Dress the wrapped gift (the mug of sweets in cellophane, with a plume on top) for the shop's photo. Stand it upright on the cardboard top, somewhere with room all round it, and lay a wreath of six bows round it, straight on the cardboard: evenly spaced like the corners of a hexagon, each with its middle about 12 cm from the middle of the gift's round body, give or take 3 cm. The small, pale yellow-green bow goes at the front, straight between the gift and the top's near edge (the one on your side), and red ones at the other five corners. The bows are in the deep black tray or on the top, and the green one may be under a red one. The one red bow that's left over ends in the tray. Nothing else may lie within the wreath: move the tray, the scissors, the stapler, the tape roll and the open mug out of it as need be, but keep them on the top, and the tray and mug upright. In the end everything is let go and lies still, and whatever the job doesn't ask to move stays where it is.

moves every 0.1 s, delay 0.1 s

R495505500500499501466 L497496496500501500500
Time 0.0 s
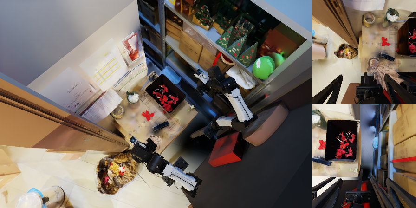C574 R569764356465588532569501573094 L475763259465588533570501571094

R489509500500497502466 L495491493500502500500
R474522501499495503480 L483494478500505500500
R459530501500492506500 L475497466501508500500
R445539503500491508500 L469509453501512500500
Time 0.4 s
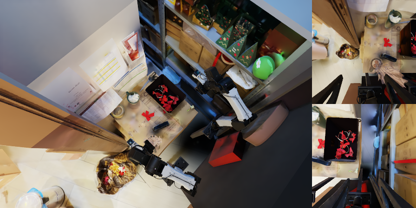C574 R565769356465589529566502575062 L470762254464588532569502573094

R437543506501492510500 L467516452501516500500
R431543509502492512500 L466521454502519500500
R428543511502492513500 L465525457502521500500
R426541512503493514500 L464527458503521502500
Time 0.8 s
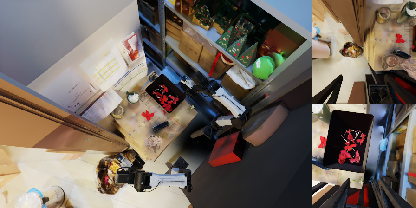C574 R549787356459589523558506581062 L456769233467589531571501570094

R425540511503493515500 L464525458503520503500
R426539509503492515500 L463525458504519505500
R427538509503492515500 L461526458504518505500
R435531508503493515500 L461531459504517505500
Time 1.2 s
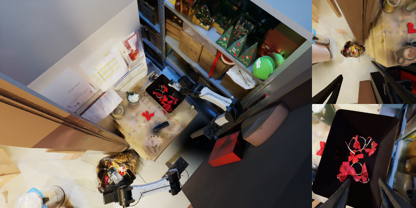C574 R529805358451585519550510586062 L444781215474590535579499561094

R442526506503493514500 L462534459504517504500
R457514504503494512500 L465538463504516504500
R467506503502495511500 L468541466505515503500
R479499501501497508500 L478540477505513502500
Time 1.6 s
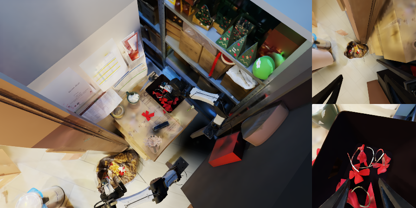C574 R515815360443581517544512589062 L430795199477589538586500551094

R486497499501497506500 L484537485505512502500
R491499497500498504500 L493526496505509502500
R493500496499498503500 L495516501505507503500
R495502495 L498506504506505503500
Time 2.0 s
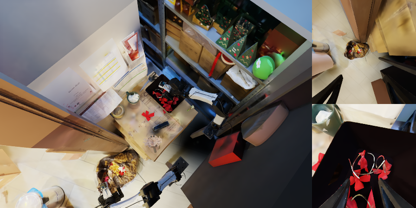C574 R512815361439577518542512590062 L425808192481589540590500543094

R496503495 L501504506506503501500
R497503495 L504504506507502499500
R498503497 L505504507507501498500
R499502498 L506504507507501497500
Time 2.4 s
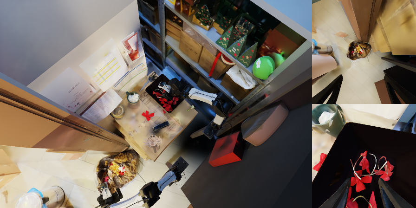C574 R511815360438576516541514590062 L424808192478589540591504540094

L506504507507501497500
L506504506506500497500
L506502505505500497500
L504500504503500498500
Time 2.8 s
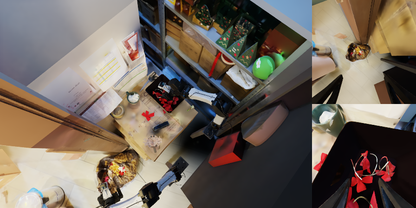C574 R510815359437576516540514590062 L424809193479587544592502540094

L503500503
hold
hold
hold
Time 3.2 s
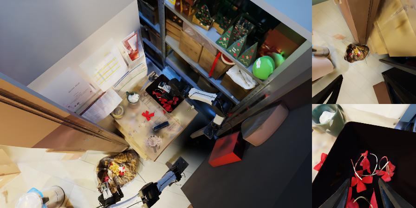C574 R510815359437576516541514590062 L425809194480587546592500540094

hold
R496505502
R492510503
R484524505
R477533508
R475533510
R474527512503501502500
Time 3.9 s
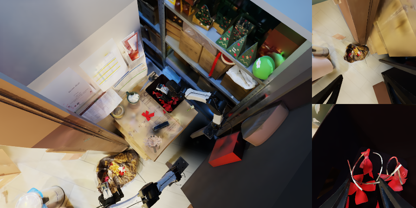C574 R507827359440579513540516590062 L425809194481587546592499540094

R476511514505502504495
R477501515505502505506
R486501512504502503500
R492498510503501502506
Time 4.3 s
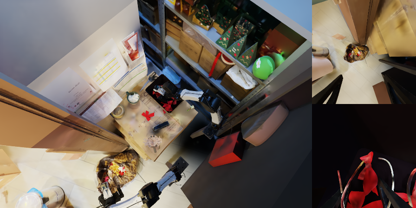C574 R502834360439578514540515590060 L425809194481587546592499540094

R496498507
R497498506
R497498506502501500506
R497498506
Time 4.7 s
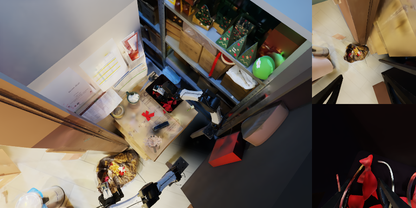C574 R501834361438577514540515590057 L425809194481587546592499540094

R497498506
R498498504501501500506
R499498503
R500498502
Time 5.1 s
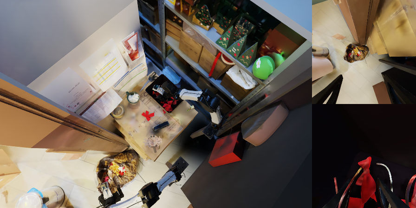C574 R500834362438577516540514590055 L425809194481587546592499540094

R500498501500500500506
hold
hold
R501500500500500500506
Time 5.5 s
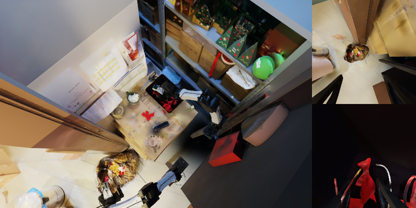C574 R500833362438577516541514590052 L425809194481587546592499540094

hold
hold
R501500500500500500506
hold
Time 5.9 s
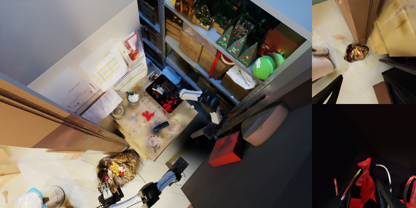C574 R500833362438577516541514590050 L425809194480587546592500540094

hold
R501500499500500500506
hold
hold
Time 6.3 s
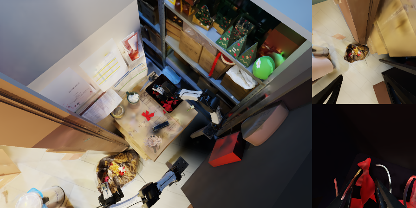C574 R500833362438577516541514590047 L425809193481587546592500540094

R501500500500500500506
hold
hold
R500500499500500500506
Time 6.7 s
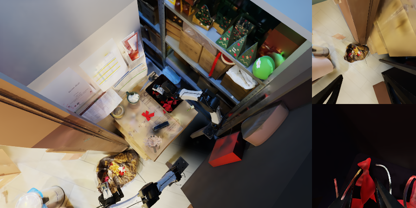C574 R500833362438577516541514590045 L425809193481587546592500540094

hold
hold
R501500500500500500506
hold
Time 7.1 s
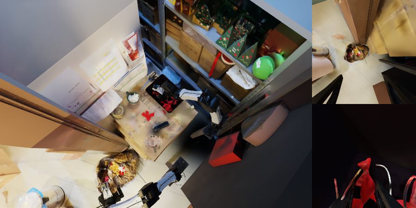C574 R500833362438577516541514590043 L425809193481587546592500540094

hold
R500500499500500500506
hold
hold
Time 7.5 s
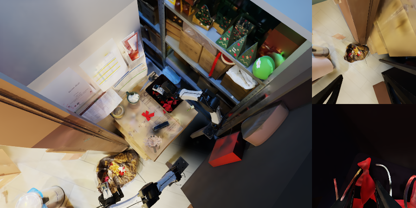C574 R500834362438577516541514590040 L425809193481587546592500540094

R500500500500500500506
hold
hold
R503485500500500500506
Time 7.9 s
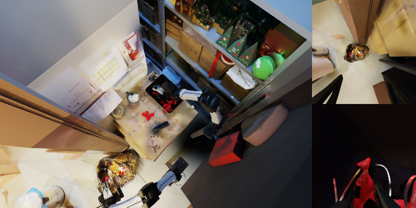C574 R500834362438577516541514590038 L425809193481587546592500540094

R506471499
R513454497
R517441495501500502506
R522438495
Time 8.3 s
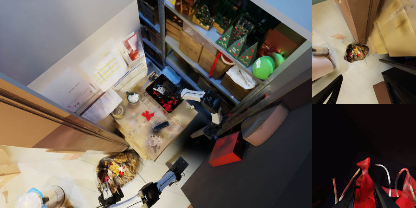C574 R502827361439577516541514590036 L425809193481587546592500540094

R526444494
R524470493
R519491492497498497500
R512504493497498497500
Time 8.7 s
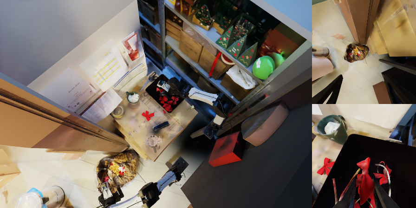C574 R508809361436574519542513590036 L425809193481587546592500540094

R508507494497498497500
R504501496498498499500
R501497498
R501497499
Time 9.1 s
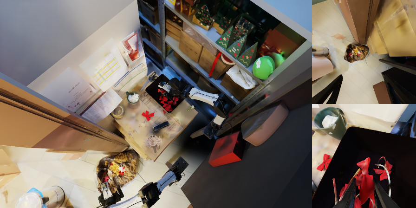C574 R511812359438577517542514590036 L425809193481587546592500540094

R501497499
R500496499
R500496499
R499496499
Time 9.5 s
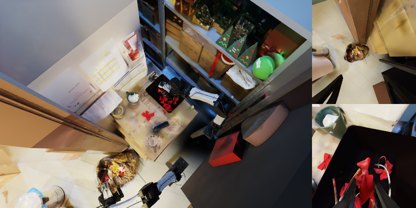C574 R511812359438577516541515590036 L425809193481587546592500540094

R499496500
R499496501
R499497501
R499498501
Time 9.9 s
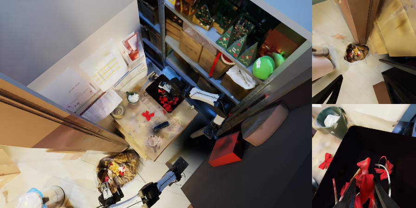C574 R511811359438577515540515590036 L425809193481587546592500540094

R499499501
R499499501
R499498501
R499498501
R499499501
R499498501
R499499501
R499499501
R499499501
R498491500501498500500
R497484498501496500500
R487473486501491500500
R479467472500486499500
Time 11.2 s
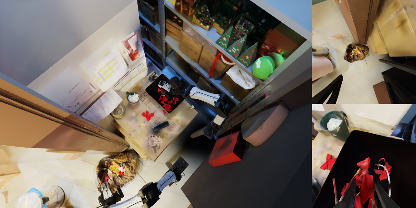C574 R510808359437576515539514591035 L425809193481587546592500540094

R467473454499482499500
R458485438498478497500
R456506430496478495500
R456522432496479492500
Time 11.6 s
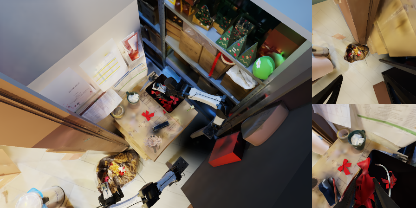C574 R497792347431572507522512597035 L425809193481587546592500540094

R458531434496481491500
R458530436497482493500
R457529435498482494500
R457530435499482495500
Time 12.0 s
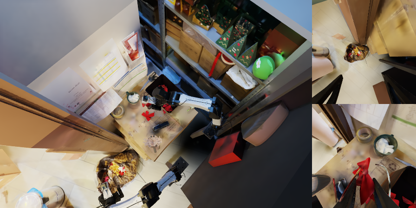C574 R482795326433574491501513599035 L425809193481587546592500540094

R458536436499481495500
R460542436499481495500
R464553440499480494500
R467561442499480494500
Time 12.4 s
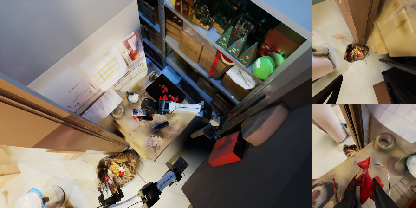C574 R466800307436574479482512598035 L425809193481587546592500540094

R477572453499480494500
R485579462499480494500
R494575476500485495500
R497565485500488497500
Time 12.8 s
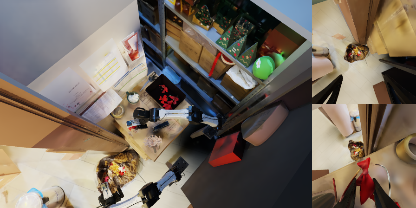C574 R458818293444576467465514592035 L425809193481587546592500540094

R499547490500492499500
R501539491499494499500
R503535492499496498500
R505534493499497496500
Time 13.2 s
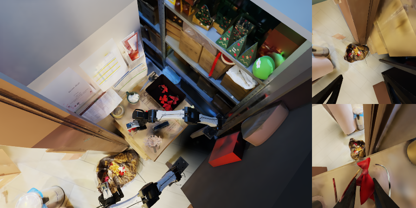C574 R456825292444575464459512590035 L425809193481587546592500540094

R506534493499498495514
R507534493498498495507
R507534493498498495521
R508534493498498494516
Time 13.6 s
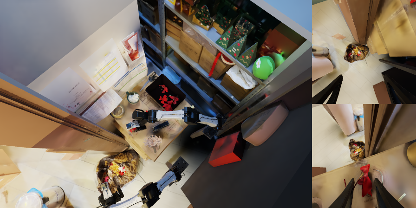C574 R456826292443574464458512590047 L425809193481587546592500540094

R508532494499498494511
R508531494499499494500
R508532494499498494500
R508529495499499494500
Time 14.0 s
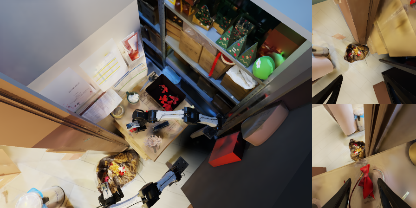C574 R456828292444574463458512590058 L425809193481587546592500540094

R506520495499499496500
R503507496
R499497497
R500497498
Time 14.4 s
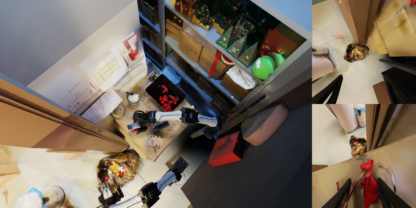C574 R458835291448577462457515589058 L425809193481587546592500540094

R500497499
R500497500
R500498501
R500497501
R500497501
R500498501
R500498500
R500498501
R500498501
R500498501
R503481503
R506464505
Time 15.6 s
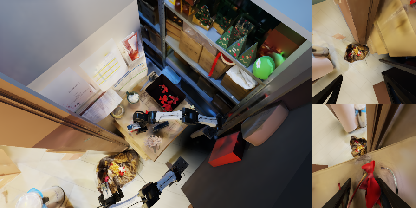C574 R458835290448576462457515589058 L425809193481587546592500540094

R512449509
R515436513
R519432520503496503500
R524439529505493502500
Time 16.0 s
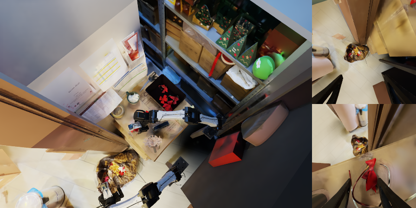C574 R462825291450578462457516589058 L425809193481587546592500540094

R535467544509488499537
R542490554511483497537
R547502560512480496520
R550506560512478495500
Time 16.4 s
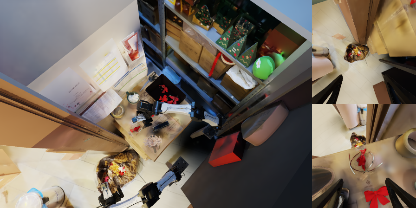C574 R470816305453580463449509586092 L425809193481587546592500540094

R545503548510478496500
R539500537509479497500
R528496523506482499500
R519493513505485500500
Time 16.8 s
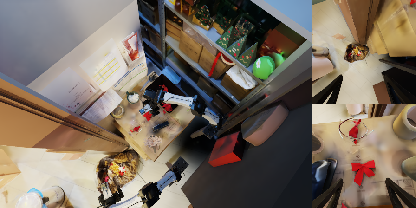C574 R483820323463586465437505577092 L425809193481587546592500540094

R510492506503489500500
R506492502501493500500
R503494501500496500500
R503499500
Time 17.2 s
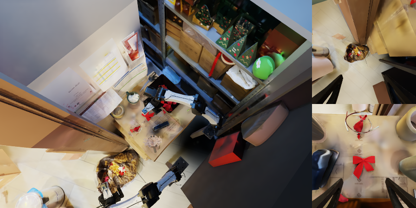C574 R485818325466587464429501571092 L425809193481587546592500540094

R503499500
R503499500
R502499501
hold
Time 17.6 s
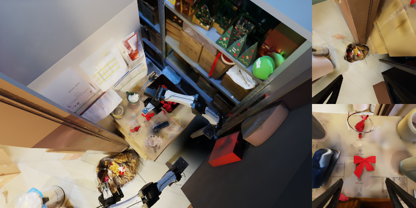C574 R486817325467587464428501569092 L425809193481587546592500540094

hold
R501504501
R500505500
R500504499
